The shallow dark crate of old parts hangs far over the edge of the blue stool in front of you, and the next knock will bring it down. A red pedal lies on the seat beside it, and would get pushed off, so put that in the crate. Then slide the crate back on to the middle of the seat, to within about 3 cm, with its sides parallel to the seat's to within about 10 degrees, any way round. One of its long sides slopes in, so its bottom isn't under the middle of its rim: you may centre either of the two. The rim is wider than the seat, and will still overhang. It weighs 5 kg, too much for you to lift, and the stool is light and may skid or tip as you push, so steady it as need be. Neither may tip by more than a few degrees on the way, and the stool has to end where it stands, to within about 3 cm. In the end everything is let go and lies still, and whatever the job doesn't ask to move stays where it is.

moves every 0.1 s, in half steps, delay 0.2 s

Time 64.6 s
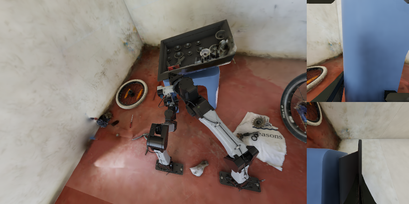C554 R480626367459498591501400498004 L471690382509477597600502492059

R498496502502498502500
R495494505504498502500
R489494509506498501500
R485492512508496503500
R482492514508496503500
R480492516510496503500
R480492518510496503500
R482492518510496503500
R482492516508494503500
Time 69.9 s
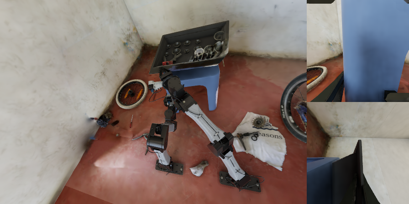C554 R468625381465481592502402481011 L471690382508477597600502492059

R470498501503474512500
R470498501503474512500
R470498499503474512500
R470496499503474512500
R470498501503474512500
R470496499503474512500
R470496501503474512500
R470496499503474512500
R472498501503476510500
R476500501503478510500
R480502502503484508500
R486506502500490504500
R490508503500494502500
R495508505500498502500
R499510506500498502535
R501510508500500502535
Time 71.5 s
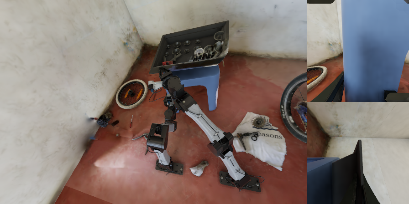C554 R468625381465481592502402481011 L471690382508477597600502492059

R499520508496500496519 L502500498500500498534
R497530510493500493500 L502500498500500498534
R497528510495500493500 L502494500502500502521
R497528510495500491500 L508488501503500510500
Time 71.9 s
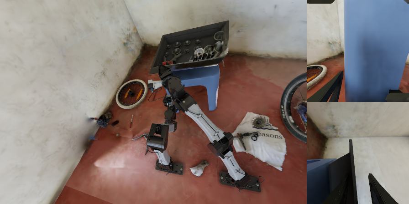C554 R469622381466477591506403477045 L470691382508478597600498492081

R497526508495500493500 L508488501503500510500
R499516506497500494500 L508490501503500510500
R502514498497500494500 L508490501503500510500
R505506489 L508490501503502508500
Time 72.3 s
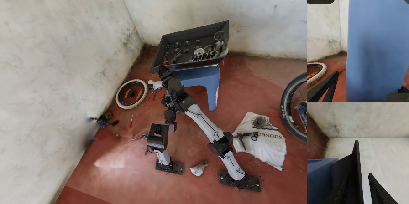C554 R468625382465479591505402479045 L470691382507478597600496492091

R514500466 L506490501
R528486442 L506490499
R538490425 L504490485
R538492415 L501488470
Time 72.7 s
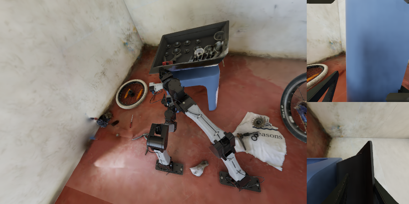C554 R469629380465482592502402481046 L470691382507478597600500493091

R535490419 L498496462
R535490421 L499510440
R539490423 L499516422
R541492423 L498512414
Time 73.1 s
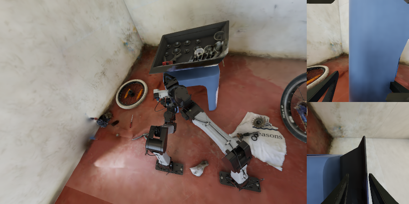C554 R474631368463482591502402482046 L469688378507476597600500493091

R535486438504502504500 L495510420
R525484455504502504500 L492512432
R517488472 L491516443
R512494479 L492516453
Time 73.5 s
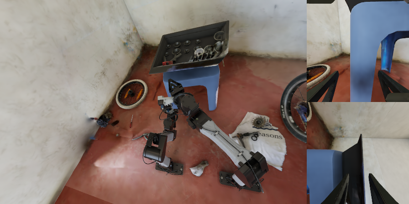C554 R479631357463482591502402481046 L469688365509475596600501491091

R510492481 L493516460
R510486483 L494518468
R510482485504504504500 L495518472
R509482487504504504500 L495518476
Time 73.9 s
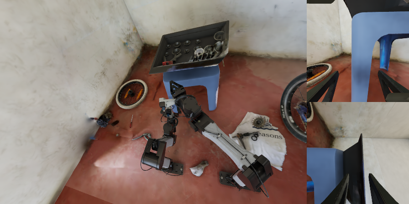C554 R480633355463483591502402482046 L469687358509475596600501491091

R507484489 L495516476
R507486489 L495516476
R507486489 L495520474
R505486491 L496522480
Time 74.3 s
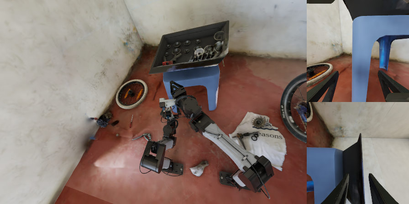C554 R481632354463482591502402482046 L468687355509475596600501491091

R504490496 L497522488
R502496500 L499522492
L499522494
L499522494
